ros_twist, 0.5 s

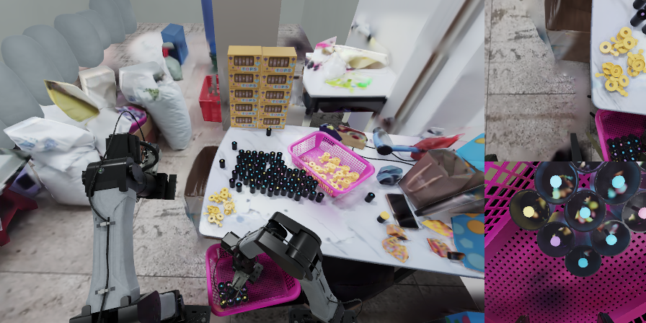R 163 5 -98, -7 -3 -100, 53 85 -6, 46. L 276 276 318, 50 1 -87, 0 -100 0, 92. Camera -96 19 846, 68 2 -74, 3 -100 0

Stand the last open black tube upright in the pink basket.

right_twist: {linear: {x: -0.044, y: 0.013, z: 0.070}, angular: {x: 0.12, y: 0.20, z: -0.01}}
right_gripper: {position: 0.064}
left_twist: {linear: {x: 0.000, y: 0.000, z: 0.000}, angular: {x: 0.00, y: 0.00, z: 0.00}}
left_gripper: {position: 0.092}
